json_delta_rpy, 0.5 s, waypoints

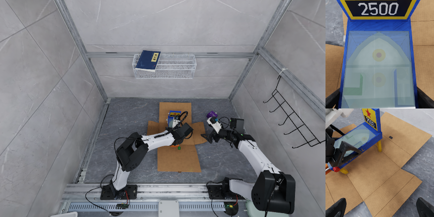R 315 -220 158, 55 63 -55, 76 -65 0, 94. L 358 -22 92, 73 3 -68, -1 -100 -5, 84. Camera -114 64 889, 64 -1 -77, 0 -100 1

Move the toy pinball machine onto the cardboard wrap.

{"right": {"position": {"x": -3.0, "y": 1.8, "z": 0.8}, "rotation": {"roll": 1.0, "pitch": 1.0, "yaw": 0.5}}, "left": {"position": {"x": 2.0, "y": -2.2, "z": -4.7}, "rotation": {"roll": -1.5, "pitch": -1.4, "yaw": 0.5}, "grip": 1.00}}
